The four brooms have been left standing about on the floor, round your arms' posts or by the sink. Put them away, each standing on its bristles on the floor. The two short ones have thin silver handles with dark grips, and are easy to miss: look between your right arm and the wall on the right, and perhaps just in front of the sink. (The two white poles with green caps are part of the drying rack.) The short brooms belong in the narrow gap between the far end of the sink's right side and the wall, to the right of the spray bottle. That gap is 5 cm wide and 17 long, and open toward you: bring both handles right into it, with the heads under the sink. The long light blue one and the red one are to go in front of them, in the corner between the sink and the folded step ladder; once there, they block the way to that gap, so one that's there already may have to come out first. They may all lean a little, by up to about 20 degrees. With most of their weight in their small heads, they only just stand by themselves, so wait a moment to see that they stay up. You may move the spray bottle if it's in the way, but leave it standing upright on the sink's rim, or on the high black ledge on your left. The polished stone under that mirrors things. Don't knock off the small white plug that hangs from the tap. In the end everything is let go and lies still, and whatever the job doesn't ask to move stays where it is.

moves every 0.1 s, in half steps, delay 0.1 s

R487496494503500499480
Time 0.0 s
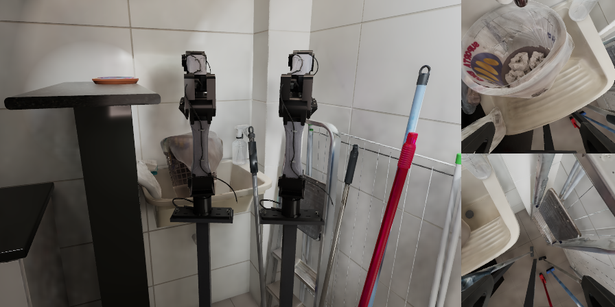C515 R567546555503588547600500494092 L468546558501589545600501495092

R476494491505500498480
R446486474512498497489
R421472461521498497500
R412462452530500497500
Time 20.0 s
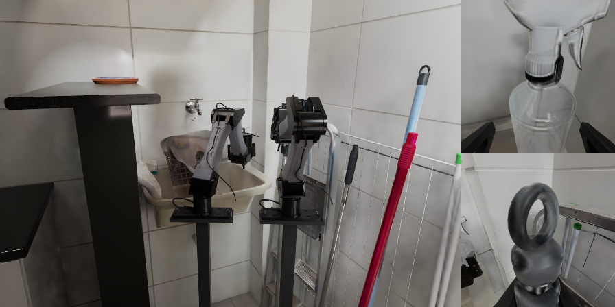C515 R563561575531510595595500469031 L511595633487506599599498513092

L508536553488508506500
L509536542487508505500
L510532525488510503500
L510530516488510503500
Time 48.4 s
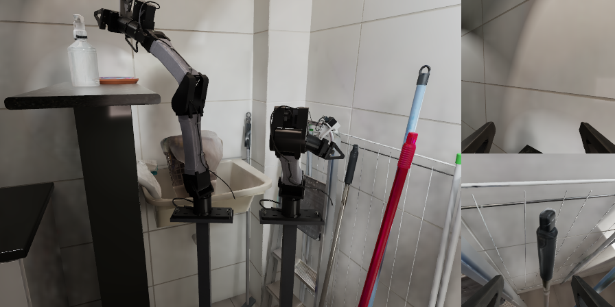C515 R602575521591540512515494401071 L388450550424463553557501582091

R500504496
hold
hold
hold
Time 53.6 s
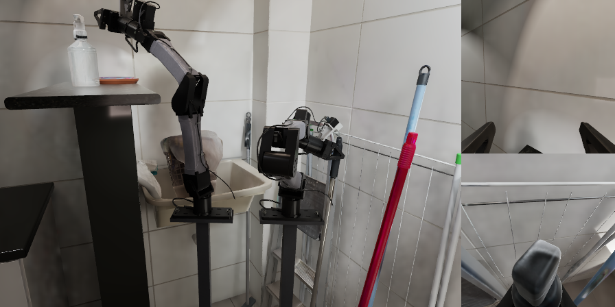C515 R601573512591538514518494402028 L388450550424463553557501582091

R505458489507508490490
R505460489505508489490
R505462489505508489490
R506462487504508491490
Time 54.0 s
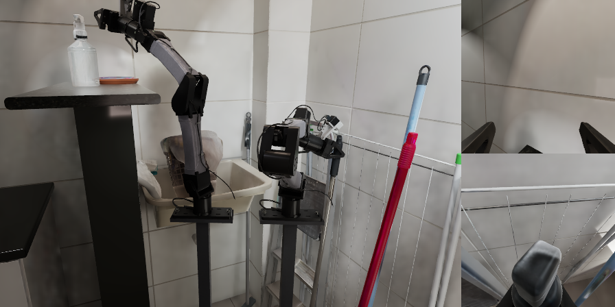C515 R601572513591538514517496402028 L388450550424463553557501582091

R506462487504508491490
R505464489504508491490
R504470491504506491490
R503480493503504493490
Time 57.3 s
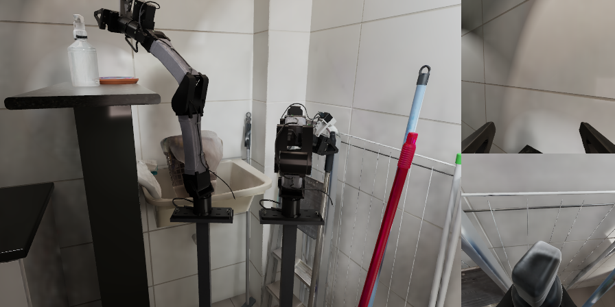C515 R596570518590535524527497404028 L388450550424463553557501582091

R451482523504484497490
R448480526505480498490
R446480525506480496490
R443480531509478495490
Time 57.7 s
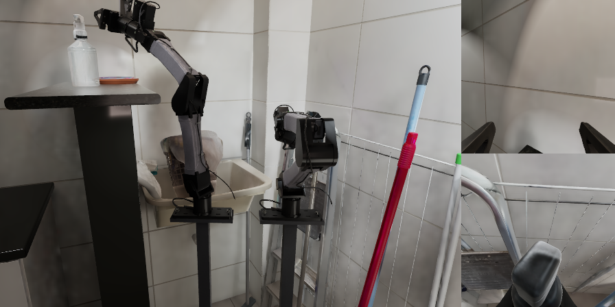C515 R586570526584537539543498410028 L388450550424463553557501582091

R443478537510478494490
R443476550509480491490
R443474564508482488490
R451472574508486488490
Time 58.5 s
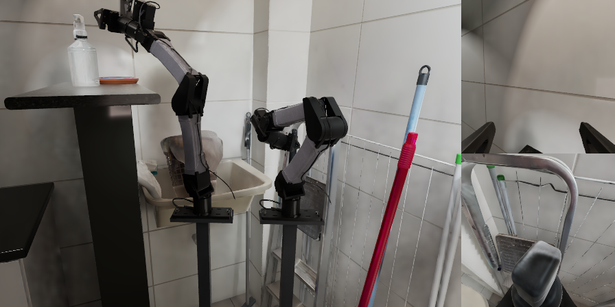C515 R567572547572535561565497424028 L388450550424463553557501582091

R488464618508490502490
R494462630507488503490
R494460639508484506490
R489460636508482506490
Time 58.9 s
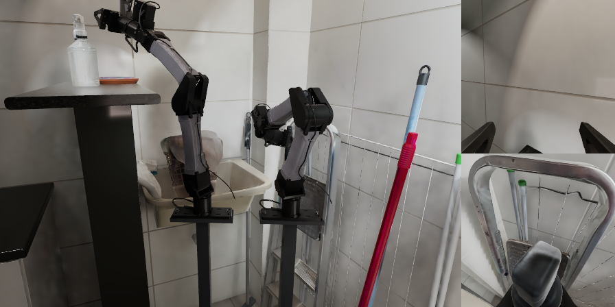C515 R565571563570535562568495426028 L388450550424463553557501582091

R484462632508482506490
R472468624509480504490
R469476616509482504490
R466486604509484504490
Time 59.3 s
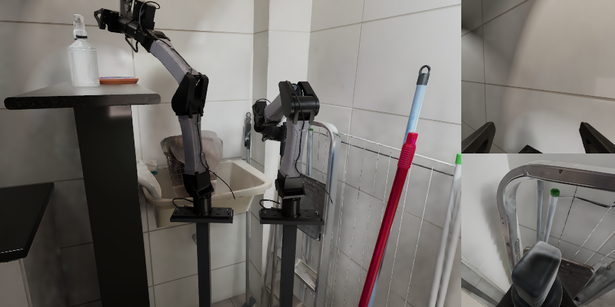C515 R563571581564538567573497431028 L388450550424463553557501582091

R469492594506486505490
R470496581506486505490
R471496570505488503490
R474496560505488503490
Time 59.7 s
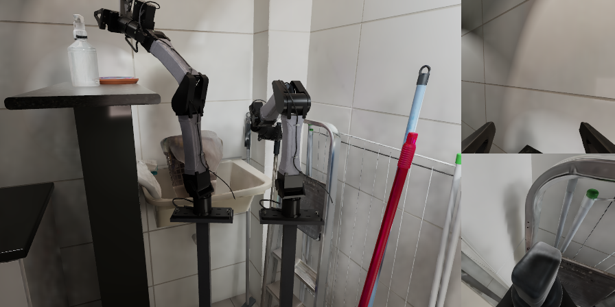C515 R558573594560539570576499435028 L388450550424463553557501582091

R474494554505490503490
R480490546506490501490
R480488542506492501490
R483484536508492502490
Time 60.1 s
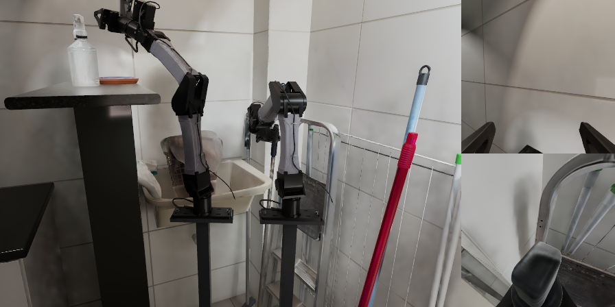C515 R556577599558540571577499437028 L388450550424463553557501582091

R485480533508492502490
R484476528510492502490
R486474524510494502490
R486474524510494502490
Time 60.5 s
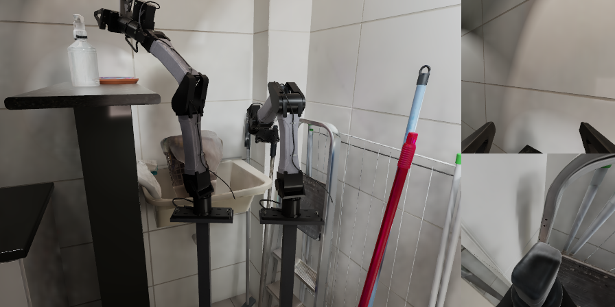C515 R555578600558540571578498437028 L388450550424463553557501582091

R489474523510494502490
R489476523510494502490
R491478520508496502490
R493482514507498503490
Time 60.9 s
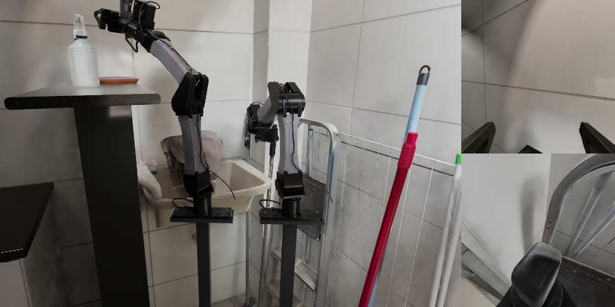C515 R555577602557539572579499439028 L388450550424463553557501582091

R496486509505498503490
R498494504
hold
R501504498
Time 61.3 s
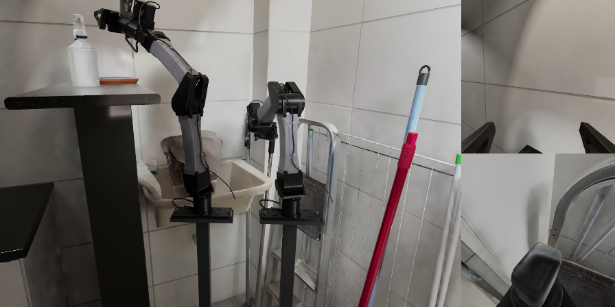C515 R554574604555537574580502440028 L388450550424463553557501582091

R502504496
R503506495
R503504495
R503504495
R503504495
R503504495
R503504495
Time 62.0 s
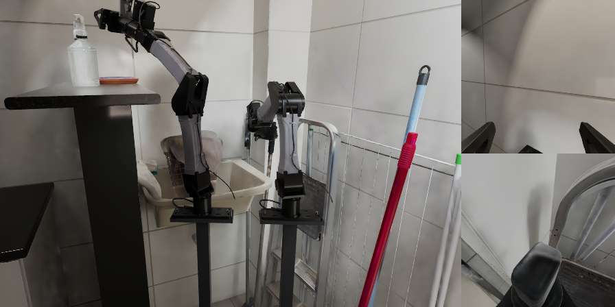C515 R554574604555538575580502440028 L388450550424463553557501582091

R502502496
hold
hold
hold
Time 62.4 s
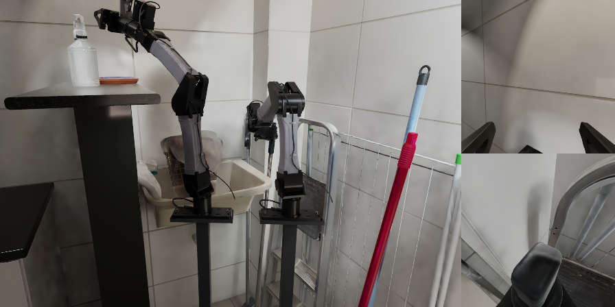C515 R554575604555538574580501440028 L388450550424463553557501582091

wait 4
R501498498
hold
R502498496
R502498496
R500500496
R500500496
R501500494502502501490
R501508494
R501518494
R500526496
R500528500
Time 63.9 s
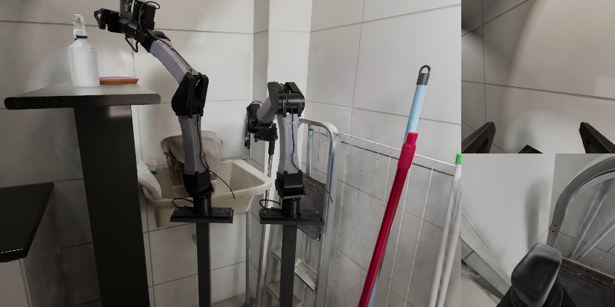C515 R554576603555539574580501440028 L388450550424463553557501582091

R499520502
R500514504
R500514504
R500514504
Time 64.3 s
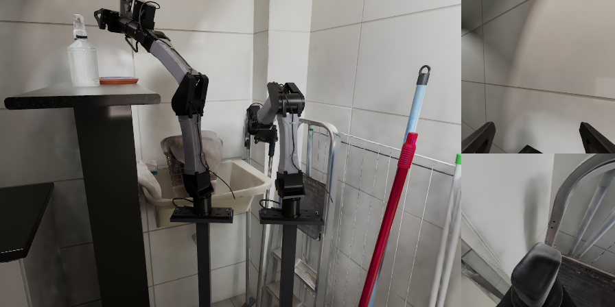C515 R554578602556539574580501440028 L388450550424463553557501582091

R498514504
R500514504
R500514504
R498512504
R498512504
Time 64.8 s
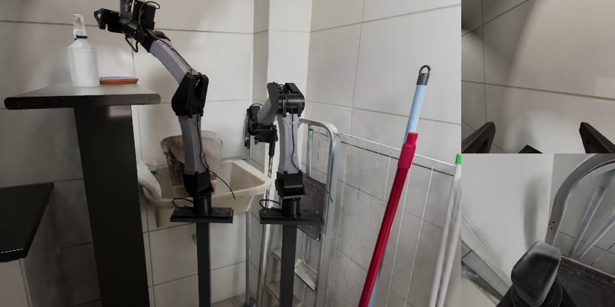C515 R554578602556537574580501439028 L388450550424463553557501582092

R496512503
R496512503
R497512501
R496512500
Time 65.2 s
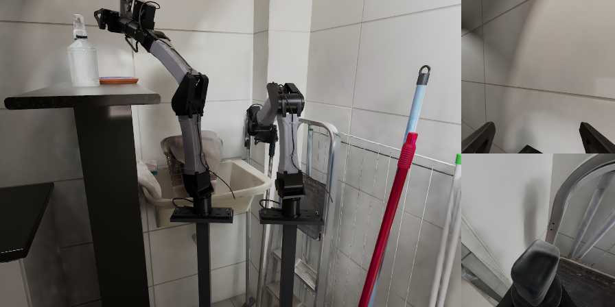C515 R554578603557536574579501439028 L388450550424463553557501582092

R496512500
R496512500
R496512500
R496510500
R496510500
R496508500
R496504498
R498496499
R498488499
R496482498
R496478500500498504490
R496474500
R495472502503498504490
R495470502
R495468502
R495468502
R495468502505498503490
R494468504
R495468502
R495468502
R494470504
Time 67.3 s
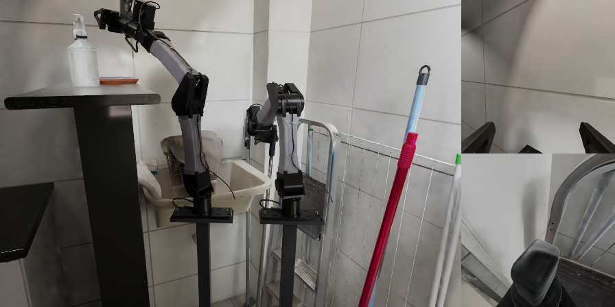C515 R554578603557537573579501438028 L388450550424463553557501582092

R496470503
R498468504
R504470502
R506468501504502495490
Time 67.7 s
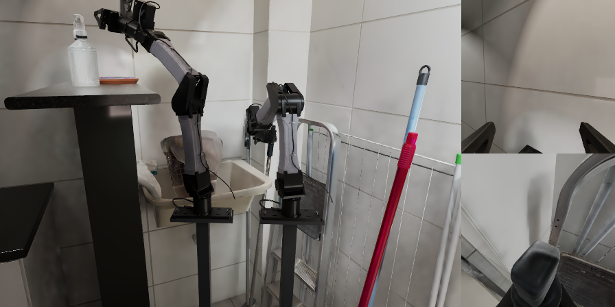C515 R552578603554539575580505440028 L388450550424463553557501582092

R512470499503504493490
R512478497502504492490
R512490494500504491490
R511498496499504493490
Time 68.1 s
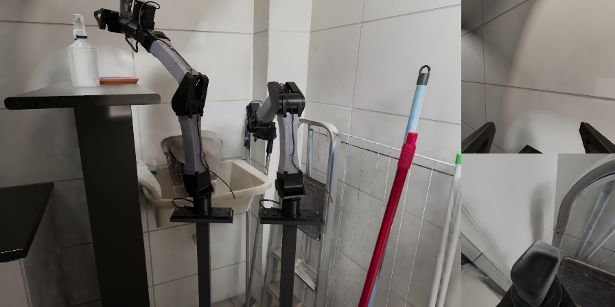C515 R552574604553537576580507441028 L388450550424463553557501582092

R508504497498502495490
R505504498
R504506500
R502506501
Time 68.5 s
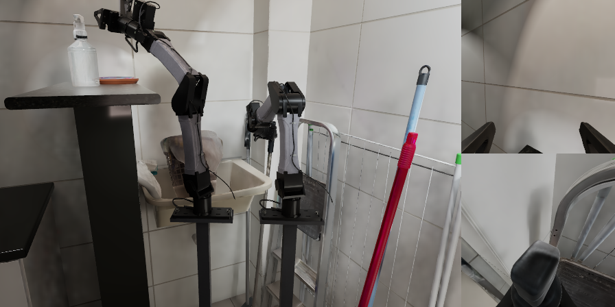C515 R553573603555536575580503440028 L388450550424463553557501582092

R500506500
R499506502
R499506502
R500508500
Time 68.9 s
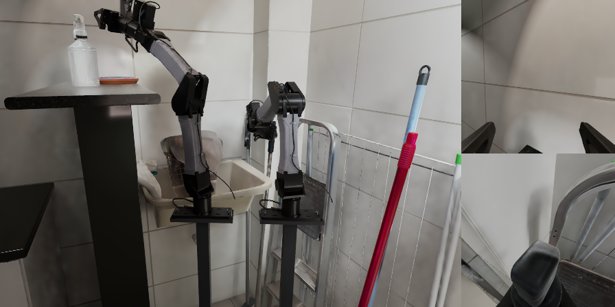C515 R553573603555535575580503440028 L388450550424463553557501582092

R498508499
R498510499
R498512499
R499512497
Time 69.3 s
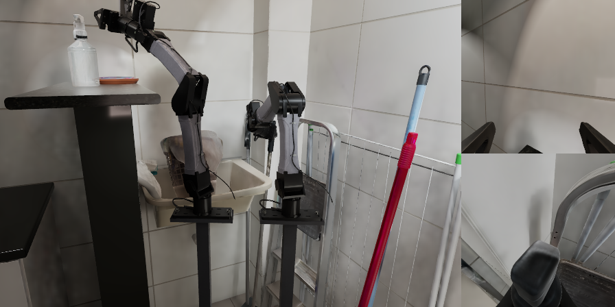C515 R553572604555535576580505440028 L388450550424463553557501582092

R499510497
R498508499
R498506499
R497504501
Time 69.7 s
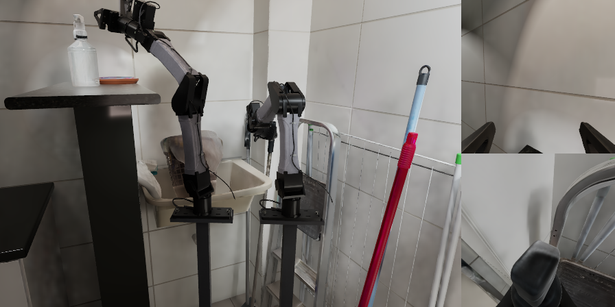C515 R553573603555535576580505440028 L388450550424463553557501582092

R497506501
R500504500
R500504500
R500506500
R498504499
R501504498
R502504496
R502504496
R502504496
R502516496
R501526498
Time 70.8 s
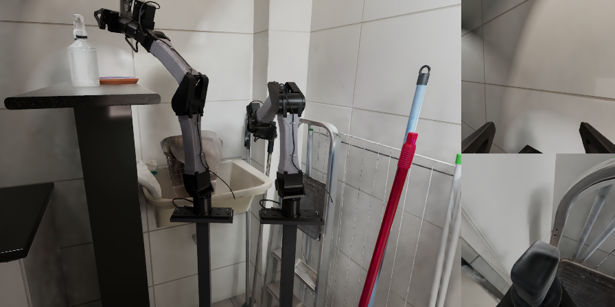C515 R553574603555535576580505440028 L388450550424463553557501582092

R500534500
R499536502
R497526507
R498514510
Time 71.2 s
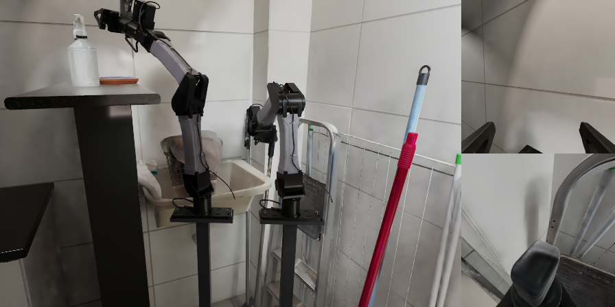C515 R553578602555537575580502440028 L388450550424463553557501582092

R498514508
R500516509
R498516508
R498516508
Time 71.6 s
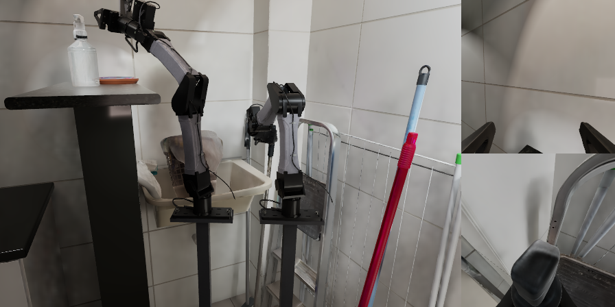C515 R553578602555536576581502441028 L388450550424463553557501582092

R499514506
R501514503
R502514501
R501514498
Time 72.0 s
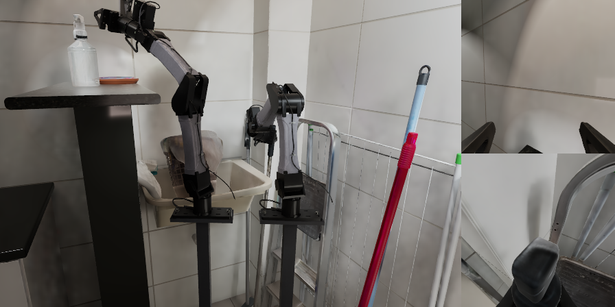C515 R553578603555534576580502441028 L388450550424463553557501582092

R499514497
R496514498
R496514500497500505490
R496512498
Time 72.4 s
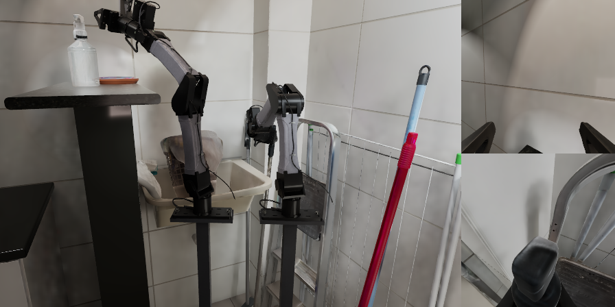C515 R554578603556533576580502440028 L388450550424463553557501582092

R496512498
R496512498
R498510499
R498506499
R496500498
R496492498
R496486500
R497480501
R495478502498498504490
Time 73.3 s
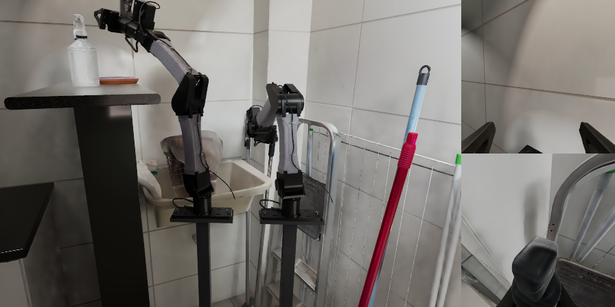C515 R554578603558533575579503438028 L388450550424463553557501582092

R494476504
R493474506502496501490
R493472506
R493470506
R495468506504498500490
R495468506
R495468506
R495468506
R495468506
R495468506
R495468506
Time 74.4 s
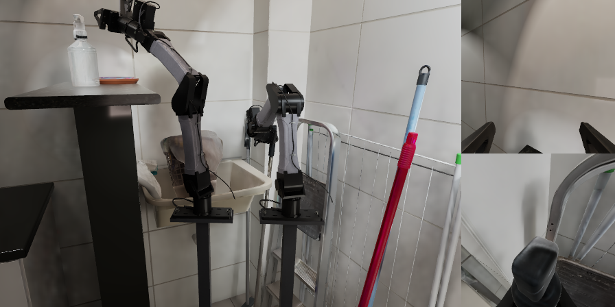C515 R554578603558534574578502438028 L388450550424463553557501582092

R495468506
R495468506
R497468505
R502472501503500495490
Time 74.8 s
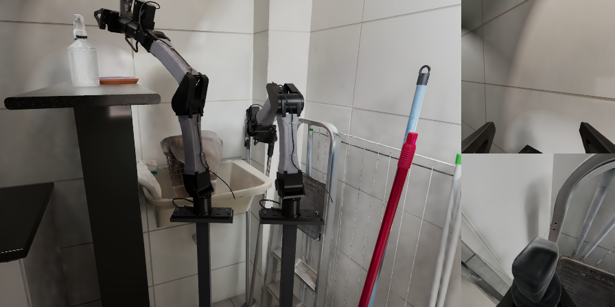C515 R553577604556535575579505439028 L388450550424463553557501582092

R505478498502500492490
R507484494500502491490
R507486494499502493490
R507486494501502494490
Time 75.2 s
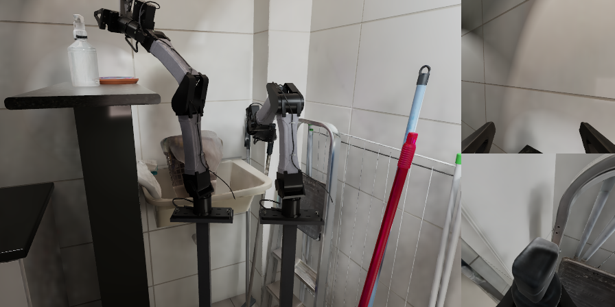C515 R553576604555534576579506439028 L388450550424463553557501582092

R505486494
R504488495
R504492497
hold
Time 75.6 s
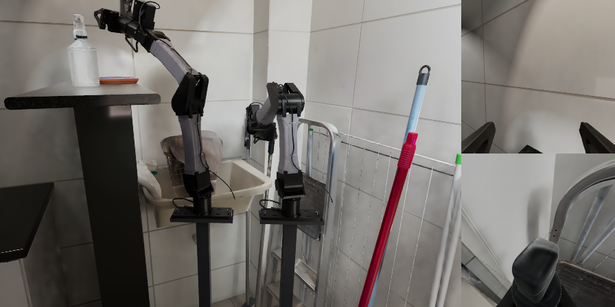C515 R554574604557533575579502439028 L388450550424463553557501582092

hold
R497502501
R497504501
R497504501
R497504501
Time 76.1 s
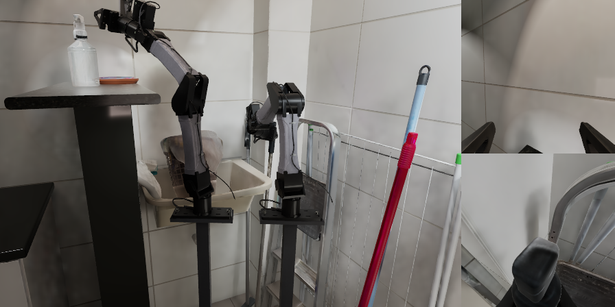C515 R554574604558532575579502438028 L388450550424463553557501582092

R497504501
R497504501
R498506499
R498506499
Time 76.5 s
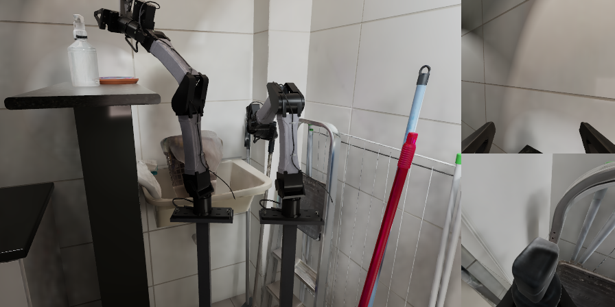C515 R554573604558532575578504438028 L388450550424463553557501582092

R498506499
R499506497
R499506497
R499506497
R501504498
R500502500
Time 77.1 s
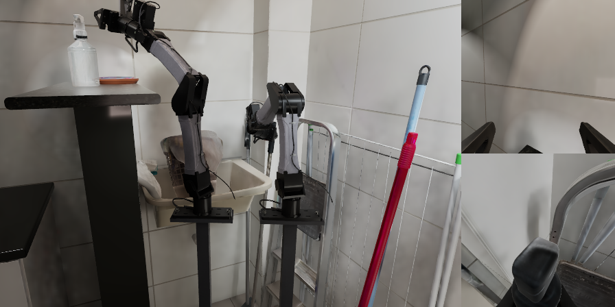C515 R553574604557532576579504439028 L388450550424463553557501582092

hold
hold
hold
R501500498
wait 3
R502502496
hold
R502502496
R502502496
R501512498
R501524498
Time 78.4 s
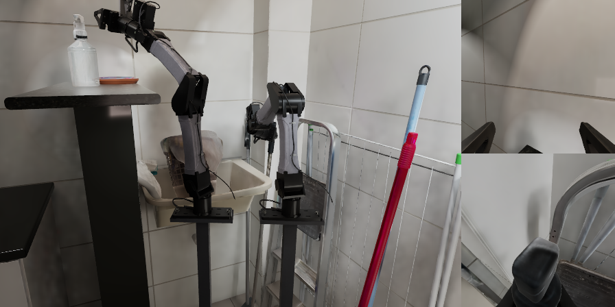C515 R553574603557532576579504439028 L388450550424463553557501582092

R500532500
R499536502
R499526506
R498518510
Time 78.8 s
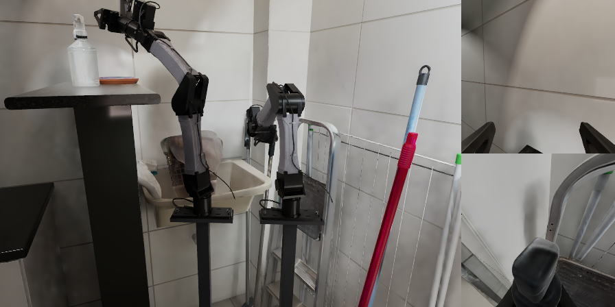C515 R554577602557533575579503439028 L388450550424463553557501582092

R497514512
R498514510
R498514510
R498516510
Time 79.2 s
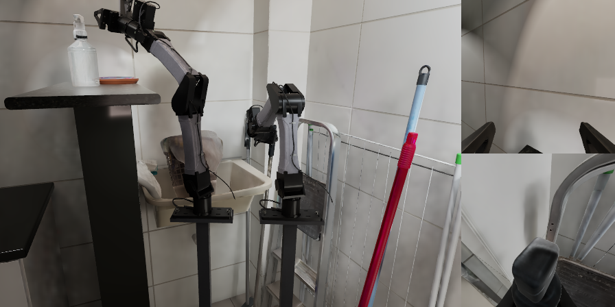C515 R554577602557533576579504439028 L388450550424463553557501582092

R498516508
R500516504
R499516502
R500516500
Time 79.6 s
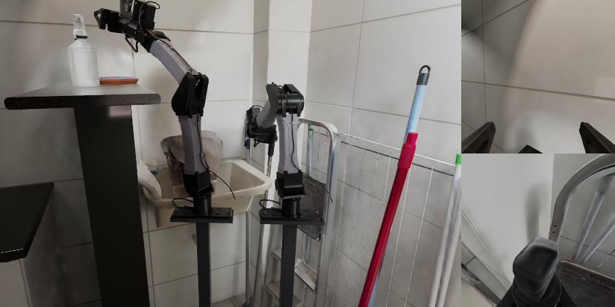C515 R553577603557531576579504439028 L388450550424463553557501582092

R501516498
R499514497
R499516497495500502490
R499514497495500502490
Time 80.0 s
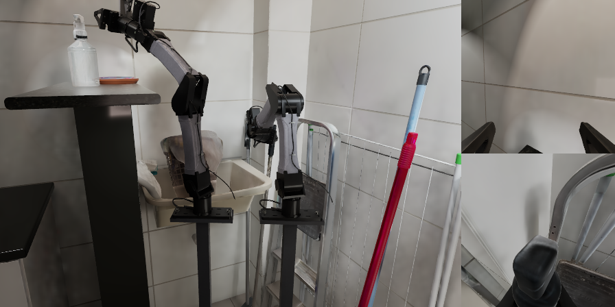C515 R554577603558530576579504439028 L388450550424463553557501582092

R499514497495500502490
R498514499495498502490
R496514503495498502490
R497512507495498502490
R491512520493498501490
R486510529491498500490
R479512543489498499490
R472512549489498499490
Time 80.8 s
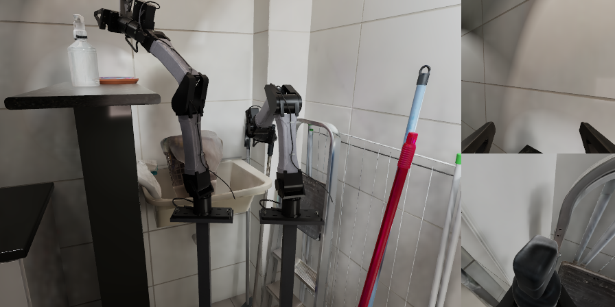C515 R553577607558531575579503438028 L388450550424463553557501582092

R464514554490498498490
R459514554490498498490
R455516552490500498490
R456516550490500498490
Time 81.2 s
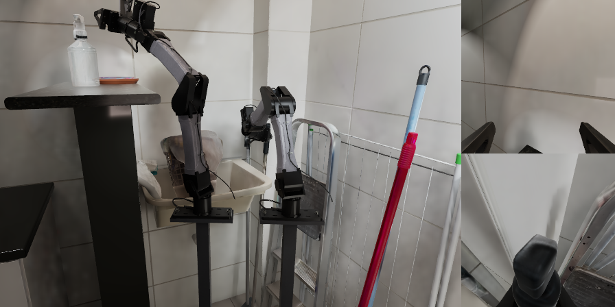C515 R548578617558532574579499438028 L388450550424463553557501582092

R459516545490500498490
R466518539490500498490
R473518534492502498490
R477518534492502498490
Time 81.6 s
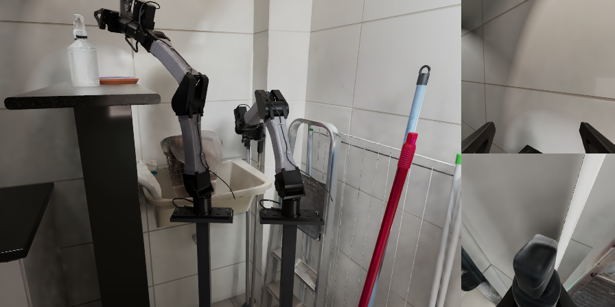C515 R541578626559533574579496439028 L388450550424463553557501582092

R482518533492502498490
R482518533491502500490
R482520533491502500490
R481518535492500498490
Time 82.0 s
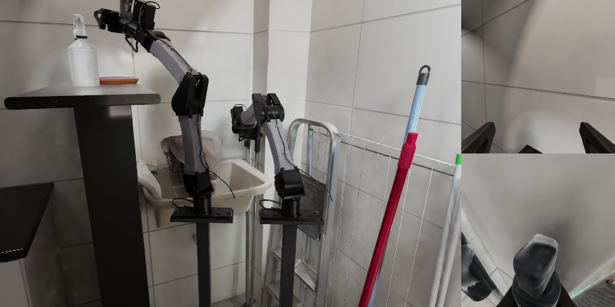C515 R539579633560534573579493439028 L388450550424463553557501582092

R480518533492500498490
R483518532492500498490
R486518524494500499490
R490516517494500499490
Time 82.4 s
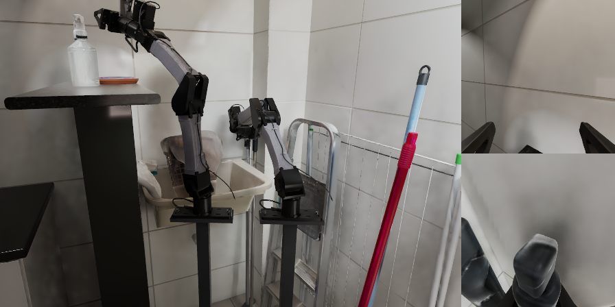C515 R536581639560535572579491439028 L388450550424463553557501582092

R493514510
R495514506
R495514502
R496512500
